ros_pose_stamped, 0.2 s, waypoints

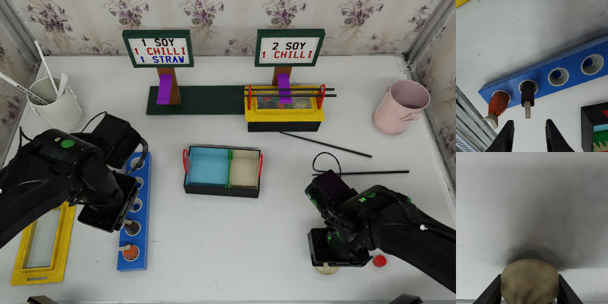R 139 -218 23, -10 1 -100, 1 -100 -1, 49. L 207 203 109, 0 -1 -100, 95 -31 0, 33. Camera 8 -9 717, 49 0 -87, 0 -100 0
right_pose: {position: {x: 0.1389, y: -0.2178, z: 0.0228}, orientation: {x: -0.999, y: -0.003, z: 0.049, w: 0.003}}
right_gripper: {position: 0.0495}
left_pose: {position: {x: 0.2070, y: 0.2035, z: 0.1091}, orientation: {x: 0.809, y: 0.587, z: -0.002, w: 0.003}}
left_gripper: {position: 0.0325}

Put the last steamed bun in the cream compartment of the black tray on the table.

right_pose: {position: {x: 0.1393, y: -0.2172, z: 0.0433}, orientation: {x: -0.999, y: -0.008, z: 0.050, w: 0.002}}
right_gripper: {position: 0.0464}
left_pose: {position: {x: 0.2069, y: 0.2032, z: 0.1091}, orientation: {x: 0.810, y: 0.587, z: -0.002, w: 0.004}}
left_gripper: {position: 0.0328}
